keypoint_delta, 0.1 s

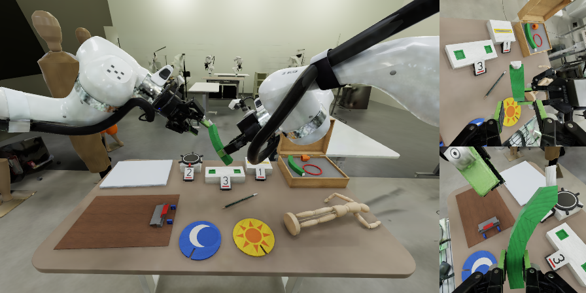R 17 300 532, -71 66 24, 40 10 91, 23. L -59 221 548, 71 66 25, 71 -66 -25, 46. Camera 555, 1 46 89, 100 -1 0

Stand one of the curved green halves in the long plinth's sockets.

R500500501511503521492498479 L502501501503498498496504500
